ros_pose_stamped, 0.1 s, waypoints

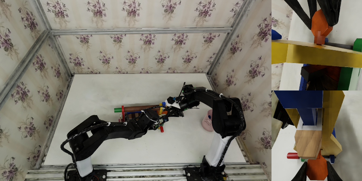R 316 -137 101, -11 83 -55, 99 10 -4, 34. L 306 -42 88, 73 -35 -59, -67 -23 -70, 0. Camera -149 59 875, 64 -2 -77, -2 -100 0
right_pose: {position: {x: 0.3158, y: -0.1366, z: 0.1006}, orientation: {x: -0.597, y: -0.648, z: -0.304, w: 0.362}}
right_gripper: {position: 0.0337}
left_pose: {position: {x: 0.3057, y: -0.0424, z: 0.0878}, orientation: {x: -0.654, y: 0.606, z: -0.432, w: 0.136}}
left_gripper: {position: 0.0000}

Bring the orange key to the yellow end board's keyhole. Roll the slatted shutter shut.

right_pose: {position: {x: 0.3218, y: -0.1304, z: 0.0997}, orientation: {x: -0.595, y: -0.644, z: -0.316, w: 0.363}}
right_gripper: {position: 0.0207}
left_pose: {position: {x: 0.3095, y: -0.0410, z: 0.0913}, orientation: {x: -0.658, y: 0.596, z: -0.439, w: 0.140}}
